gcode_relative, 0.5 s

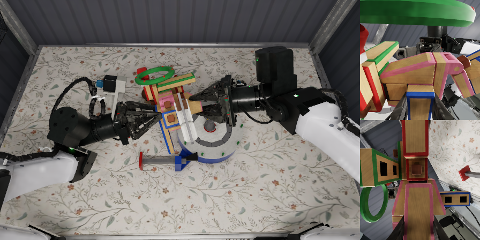R 304 -44 246, 9 94 -32, -52 -23 -82, 31. L 287 46 236, 22 -97 13, -84 -12 53, 31. Camera 3 4 709, 49 -2 -87, -1 -100 2

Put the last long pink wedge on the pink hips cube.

T1 G91 G1 X0.6 Y0.1 Z0.1 A0.0 B0.0 C0.0 S0.0
T2 G91 G1 X0.0 Y0.0 Z0.0 A0.0 B0.0 C0.0 S0.0
